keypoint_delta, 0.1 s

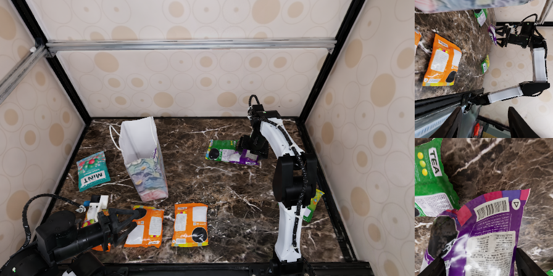R 181 778 560, -9 99 10, 96 11 -24, 75. L -211 650 239, 77 36 52, 29 -93 21, 51. Camera 884, 0 77 64, 100 0 0

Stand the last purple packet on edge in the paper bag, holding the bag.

R482470475471484481464505528 L500497499501490501500500502
